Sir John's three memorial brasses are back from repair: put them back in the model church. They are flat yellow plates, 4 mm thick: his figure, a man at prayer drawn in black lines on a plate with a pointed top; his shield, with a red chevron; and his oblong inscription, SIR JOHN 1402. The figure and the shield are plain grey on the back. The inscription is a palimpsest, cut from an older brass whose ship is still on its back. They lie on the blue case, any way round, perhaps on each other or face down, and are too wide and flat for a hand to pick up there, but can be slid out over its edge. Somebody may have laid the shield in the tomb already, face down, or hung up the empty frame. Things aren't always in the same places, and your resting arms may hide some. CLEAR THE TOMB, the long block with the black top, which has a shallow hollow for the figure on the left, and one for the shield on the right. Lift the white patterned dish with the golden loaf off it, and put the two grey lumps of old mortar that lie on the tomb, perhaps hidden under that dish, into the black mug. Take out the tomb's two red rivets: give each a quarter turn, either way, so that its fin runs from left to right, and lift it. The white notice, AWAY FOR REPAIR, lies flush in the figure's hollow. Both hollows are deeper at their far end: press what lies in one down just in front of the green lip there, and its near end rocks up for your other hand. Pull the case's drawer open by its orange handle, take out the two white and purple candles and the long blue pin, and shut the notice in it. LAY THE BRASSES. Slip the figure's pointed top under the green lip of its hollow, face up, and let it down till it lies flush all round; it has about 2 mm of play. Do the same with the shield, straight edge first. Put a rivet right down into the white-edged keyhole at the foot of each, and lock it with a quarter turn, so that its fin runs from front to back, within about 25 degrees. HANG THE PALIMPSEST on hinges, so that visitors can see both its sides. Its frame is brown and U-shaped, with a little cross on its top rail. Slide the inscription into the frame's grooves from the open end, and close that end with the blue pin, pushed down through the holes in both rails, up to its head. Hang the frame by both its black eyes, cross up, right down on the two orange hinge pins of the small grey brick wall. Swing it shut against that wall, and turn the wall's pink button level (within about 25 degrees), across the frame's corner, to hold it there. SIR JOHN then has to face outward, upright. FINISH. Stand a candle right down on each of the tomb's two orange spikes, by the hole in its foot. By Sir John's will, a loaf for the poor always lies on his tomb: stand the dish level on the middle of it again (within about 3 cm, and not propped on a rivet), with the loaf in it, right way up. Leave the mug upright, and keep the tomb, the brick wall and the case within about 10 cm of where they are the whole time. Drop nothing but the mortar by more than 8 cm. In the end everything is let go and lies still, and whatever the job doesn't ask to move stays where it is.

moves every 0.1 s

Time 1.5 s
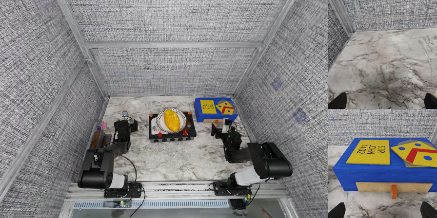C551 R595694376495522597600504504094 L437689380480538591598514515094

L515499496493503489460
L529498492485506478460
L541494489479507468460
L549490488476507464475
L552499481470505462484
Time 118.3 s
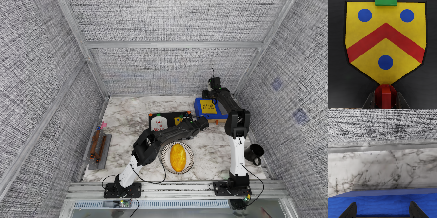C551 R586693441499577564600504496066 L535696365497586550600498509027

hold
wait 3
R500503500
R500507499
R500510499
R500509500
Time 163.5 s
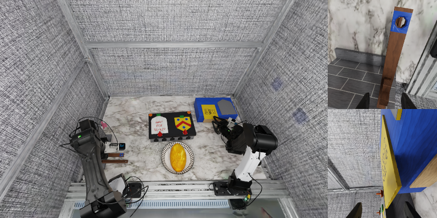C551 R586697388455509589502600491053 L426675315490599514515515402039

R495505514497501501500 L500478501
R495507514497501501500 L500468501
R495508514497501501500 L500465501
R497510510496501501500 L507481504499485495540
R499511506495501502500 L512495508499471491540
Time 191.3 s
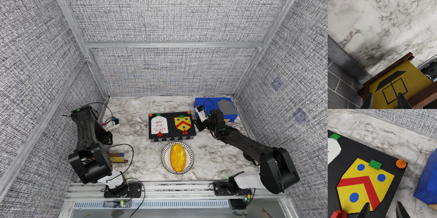C551 R554683379454555570585505552034 L425680333521597492583478449031

R574544512488524495500
R574548509487524496500
R573551508487524496500
R572556505487524497500
R570557504488524498500
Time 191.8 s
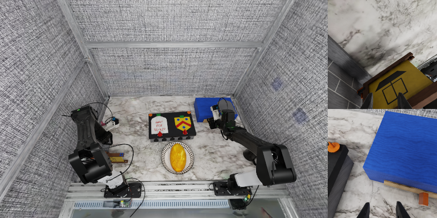C551 R582693385478562575597505524034 L425680333521597492583478449031

R567560502489523498500
R565562501490523499500
R544549497492516499500
R524533495494510500500
R508519494496505500500
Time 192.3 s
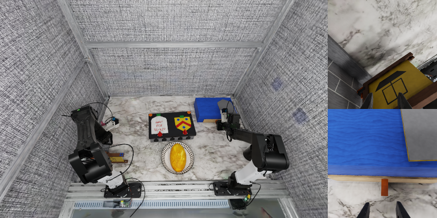C551 R601706388495567574600504503034 L425680333521597492583478449031

R503516494496503500500
R503518491495503501500
R503520490494503501500
R502520490494502501500
R502516492495502500500
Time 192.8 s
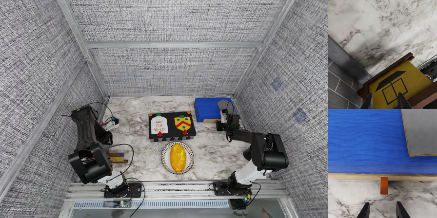C551 R601709387496568573600504502034 L425680333521597492583478449031

R502509495497501500500
R501503498
hold
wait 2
R500507506
R500513511
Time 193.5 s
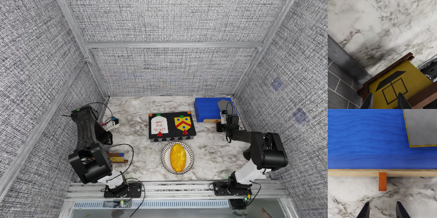C551 R601712386497570571600504501034 L425680333521597492583478449031

R500514515
R501506519
R501494522506500500500
R501490522507500500500
R500492520506500499500
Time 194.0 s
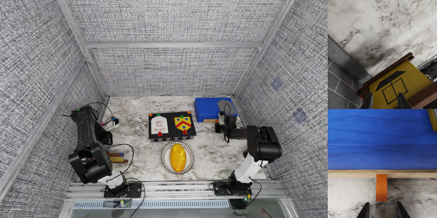C551 R602718389496572569600505500034 L425680333521597492583478449031

R500495518505500499500
R500496517504500499500
R499496517504500500500
R498494516504499500500
R498492514504499500500
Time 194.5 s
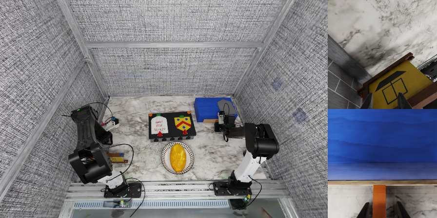C551 R602720391497572569600505500034 L425680333521597492583478449031

R498491511504499500500
R498490510504499500500
R498491510504499499500
R498491510504499499500
R499492509503499499500
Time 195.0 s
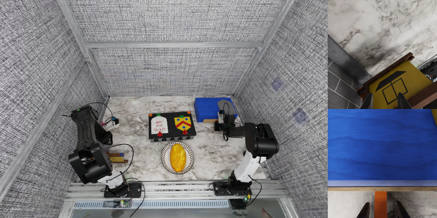C551 R602719393497571571600504500034 L425680333521597492583478449031

R499495506
R500498502
hold
hold
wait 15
R500501499500501501466
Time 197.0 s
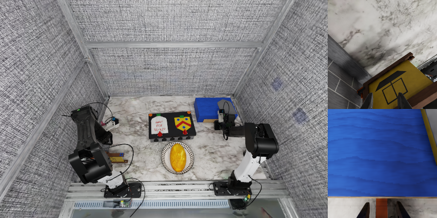C551 R602718394497570572600504501024 L425680333521597492583478449031

R500501499500501501466
R500501499500500501486
R501501499500501500490
R501501499500501500490
R501501499500501500490
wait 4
R501501484
R501502469
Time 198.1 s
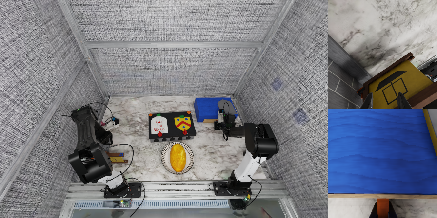C551 R601718393496569572600504501011 L425680333521597492583478449031

R500502467
R501502462
R501502460
R501502464
R501502462
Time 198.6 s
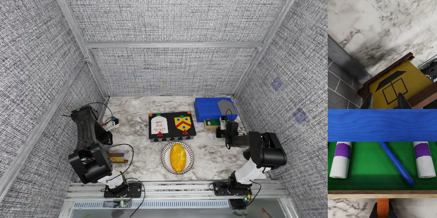C551 R602718379497569573600504500011 L425680333521597492583478449031

R501502460
R500502463
R500502465
R500502469
R500502469
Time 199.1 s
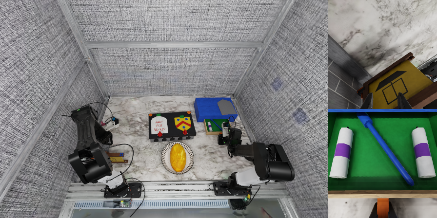C551 R602718366497569573600504500011 L425680333521597492583478449031

R499502473
R500502478
R500502481
R499502483
R499502487
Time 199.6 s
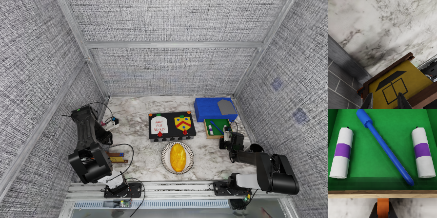C551 R602718359497569573600504500011 L425680333521597492583478449031

R499502488
R500502488
R500502486
R499502486
R499502488
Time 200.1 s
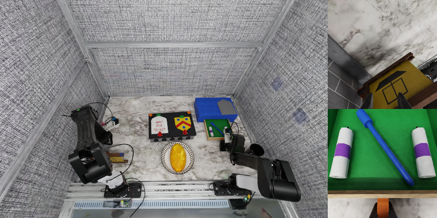C551 R602718356497569573600504500011 L425680333521597492583478449031

R499502491
R500502494
R500502495
R500502495
R500502495
R499502495
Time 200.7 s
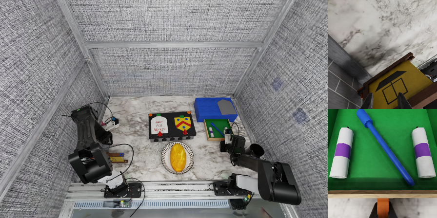C551 R602718355497569573600504500011 L425680333521597492583478449031

R499502497
R500502498
R500502498
R499502498
R499502498
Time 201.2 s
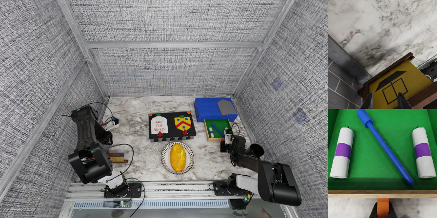C551 R602718355497569573600504501011 L425680333521597492583478449031

R499502499
R499502499
R499502499
R499502499
R500502499
R500502499
R500502499
R500502499
R500502499
R500502499
R500502499
R500502499499500500520
R500502499499500500520
R500501499499500500516
R501493506504500499500
R502488510506500499500
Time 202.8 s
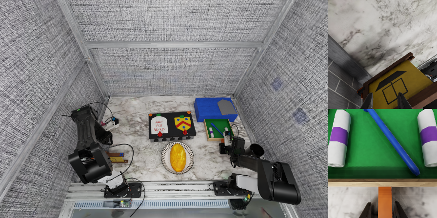C551 R602721352496573568600505501029 L425680333521597492583478449031

R502488510506500499500
R502489509506500499500
R501490508505500499500
R501492507504500499500
R501495504
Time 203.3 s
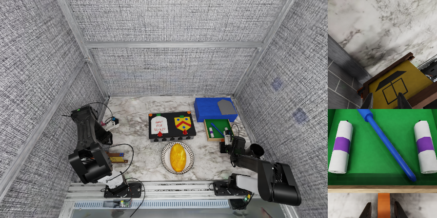C551 R602719353496570571600504501029 L425680333521597492583478449031

R501497503
R501498502
R501499501
R501499501
hold
R501489496
R501479491
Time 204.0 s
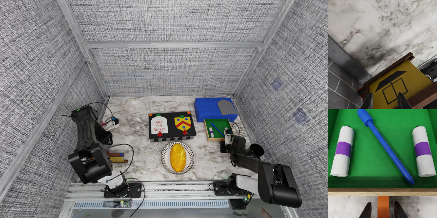C551 R602716354497568574600504501029 L425680333521597492583478449031

R500471486
R499476480495500501500
R500495489480491498500
R500510502467481493500
R500518518460472491495
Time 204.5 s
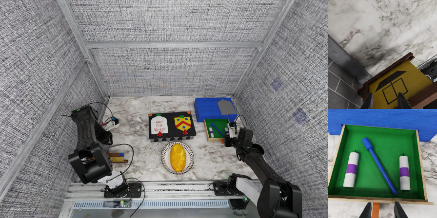C551 R604702360496572569600497509029 L425680333521597492583478449031

R498522521459466492495
R499522522462463495500
R500520526465462497500
R496521508472472500500
R492520487480482502500
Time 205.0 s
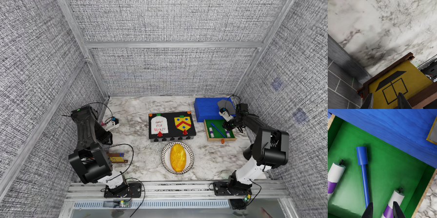C551 R607705379486592537589495546025 L425680333521597492583478449031

R488516470485490504500
R490511474489495505500
R492509480491497504500
R492508483493498504500
R494507486494499504500
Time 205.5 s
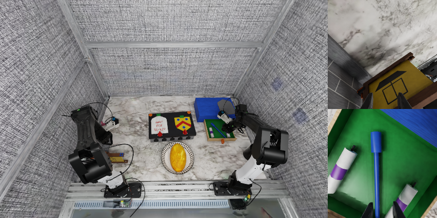C551 R606707374483595528586500552025 L425680333521597492583478449031

R495506490495500503500
R497505493497500502500
R499504496
R500503499
hold
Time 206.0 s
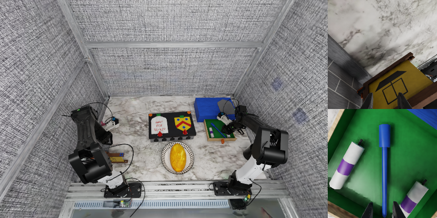C551 R605709372481595524585504552025 L425680333521597492583478449031

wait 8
R501499502
R501499502
hold
R500508502
R500515503
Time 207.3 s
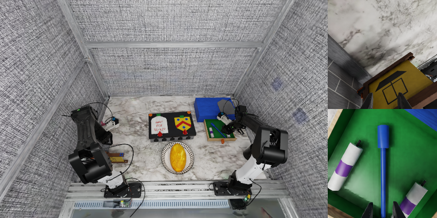C551 R605710373481595525585504552025 L425680333521597492583478449031

R499520503
R498521500
R498516500
R498512501
R498510502
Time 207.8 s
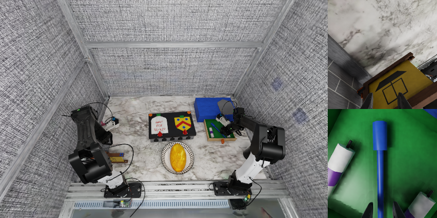C551 R605715374481595525585503552025 L425680333521597492583478449031

R497511501
R497512500
R497512499
R496510498
R496508497
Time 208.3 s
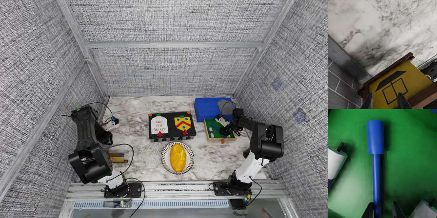C551 R605718375481595526585503552025 L425680333521597492583478449031

R496505497
R496504497
R496504496
R496504496
R497504496
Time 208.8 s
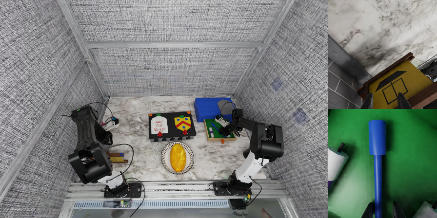C551 R605719375481595526586503552025 L425680333521597492583478449031

R498503497
R499502498
R499502498
R499502497
R499502497
R499502497
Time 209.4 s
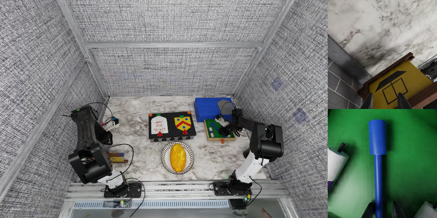C551 R605719375481595526586503551025 L425680333521597492583478449031

R499502497498499500475
R499502497498499500475
R503502497498500499491
R504502497498501499494
R504502497499501499494
R503502498499500499494
R502502498
R501502498
R501501499
R501501499
R501501498
R501501498
R501501499
R501501499
R501492499
R500483500
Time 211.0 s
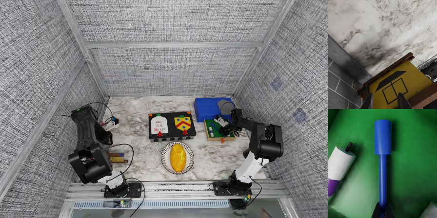C551 R603719375480595525585504552007 L425680333521597492583478449031

R499475501
R498467503
R498456504
R498445504505500501494
R497437499507499501494
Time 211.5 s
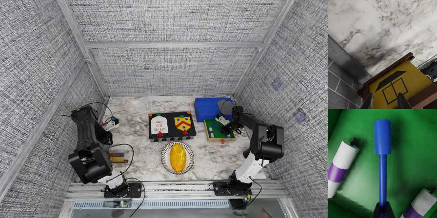C551 R604712372482597519586506551007 L425680333521597492583478449031

R497434494507498501494
R496448481507493501494
R495462470506488501494
R494475463506486502494
R493484459505484502494
